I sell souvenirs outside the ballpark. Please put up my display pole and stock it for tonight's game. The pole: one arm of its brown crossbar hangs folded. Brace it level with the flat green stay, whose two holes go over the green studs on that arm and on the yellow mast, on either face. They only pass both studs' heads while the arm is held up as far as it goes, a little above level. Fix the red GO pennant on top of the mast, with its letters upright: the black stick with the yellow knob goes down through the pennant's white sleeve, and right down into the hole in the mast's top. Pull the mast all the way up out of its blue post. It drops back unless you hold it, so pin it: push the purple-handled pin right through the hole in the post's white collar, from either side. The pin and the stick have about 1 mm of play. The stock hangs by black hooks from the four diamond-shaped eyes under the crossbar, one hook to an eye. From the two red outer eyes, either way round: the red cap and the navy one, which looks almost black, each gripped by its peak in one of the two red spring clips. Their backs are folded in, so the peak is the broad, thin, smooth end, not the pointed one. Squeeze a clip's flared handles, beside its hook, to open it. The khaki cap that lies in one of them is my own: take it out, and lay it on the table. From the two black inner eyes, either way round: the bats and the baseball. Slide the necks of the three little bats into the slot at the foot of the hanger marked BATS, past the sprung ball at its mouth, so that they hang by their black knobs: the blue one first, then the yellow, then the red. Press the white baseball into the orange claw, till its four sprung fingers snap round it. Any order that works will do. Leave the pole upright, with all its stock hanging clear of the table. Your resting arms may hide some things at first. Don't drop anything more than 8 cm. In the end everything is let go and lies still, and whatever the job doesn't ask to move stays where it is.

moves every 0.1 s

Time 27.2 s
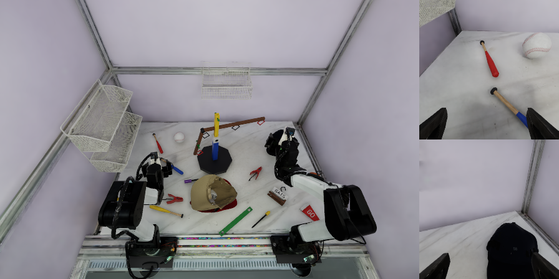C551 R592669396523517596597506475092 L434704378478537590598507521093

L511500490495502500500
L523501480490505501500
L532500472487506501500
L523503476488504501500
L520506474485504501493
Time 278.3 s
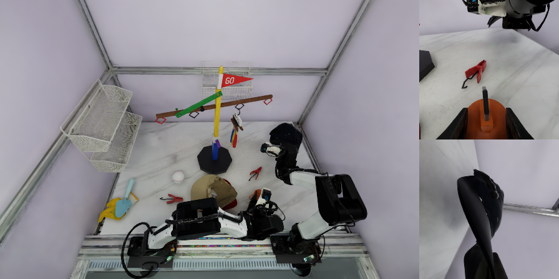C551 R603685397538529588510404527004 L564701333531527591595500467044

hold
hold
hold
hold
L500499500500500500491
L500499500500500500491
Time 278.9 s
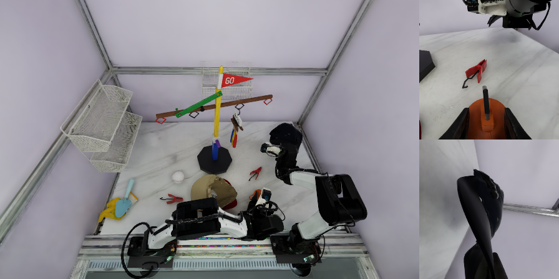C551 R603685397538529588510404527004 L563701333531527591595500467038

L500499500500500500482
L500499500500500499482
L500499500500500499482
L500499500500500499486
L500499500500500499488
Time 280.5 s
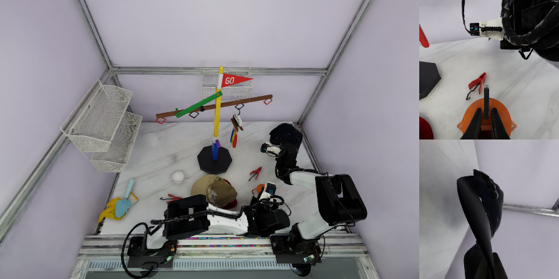C551 R603685397538529588510404527004 L564687334531527591595500468011

L498496499
L498495499
L499495499
L499494499
L499494499
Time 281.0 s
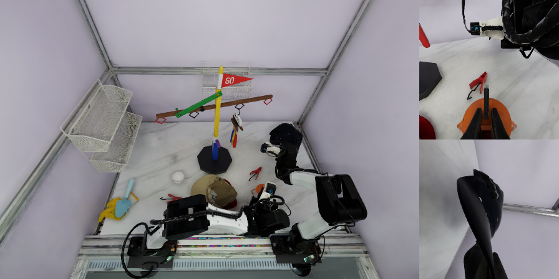C551 R603685397538529588510404527004 L563687334531527591595501468011

L500495499
L500498499
hold
L500502499
L500502499
L500502500
hold
hold
L500502499
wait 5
L486493498498508503490
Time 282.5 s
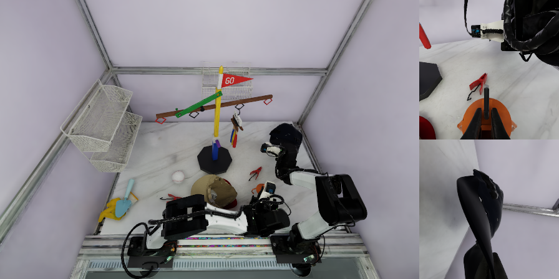C551 R603686397538529588510404528004 L563686333531527591595500467011

L471484496497516505490
L462476496495520506490
L466467499495521504490
L473471499495520505490
L469478495494524509490
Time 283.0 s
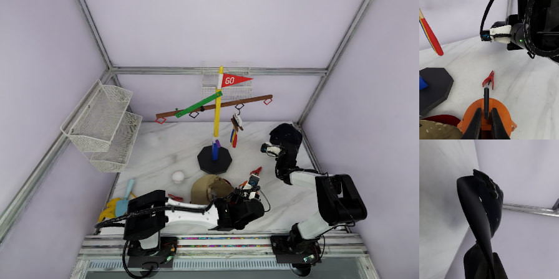C551 R603686397538529588510404528004 L545676333546534582587502451011

L463481493493527513490
L457479492493530511490
L456476490493532509490
L460488487494531506490
L465499484495530505490
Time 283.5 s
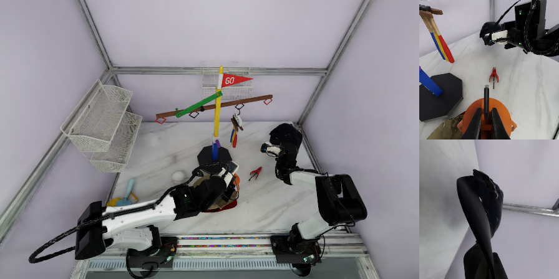C551 R603686397538529588510404528004 L524662335564540565571500430012

L475509483496526505490
L476512483497524502490
L474511484498523499490
L471510486499521497490
L471508487500518496490
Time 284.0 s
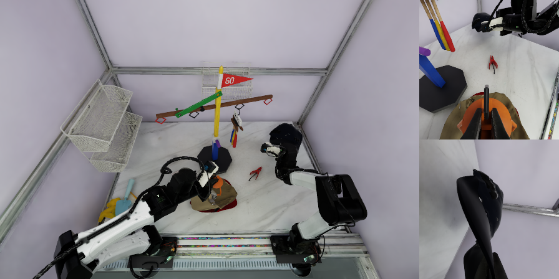C551 R603686397538529588510404528004 L508666334574542552559497419012

L473509487501517496490
L473512487501516496490
L472514489502513497490
L473515489503512497490
L474515489504511497490
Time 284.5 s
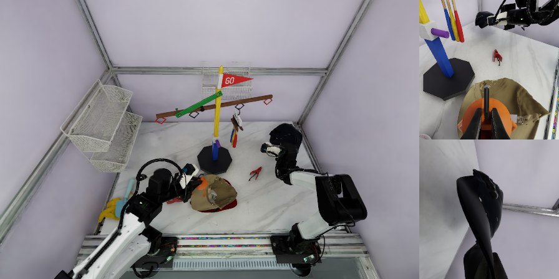C551 R603686397538529588510404528004 L491672335577538551557495418012

L473515490505510497490
L473514489506510496490
L475514489506510496490
L478513491504507496490
L483509492503506497490
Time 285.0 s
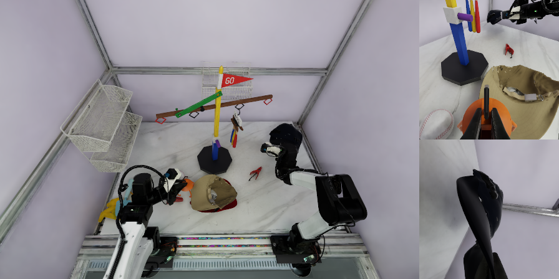C551 R603686397538529588510404528004 L476680336575534556561496421012

L487506494503504497490
L490504495502504497490
L493505496501504497490
L495504497501504497490
L497503496501504497490
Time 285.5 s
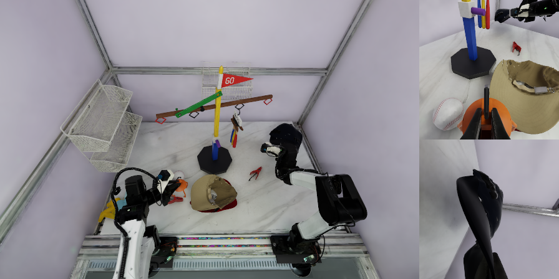C551 R603686397538529588510404528004 L469682337573534560564497424012

L500502496501504497490
L500495497503505497490
L499490499504505498490
L500489499504505498490
L503489498504506498490
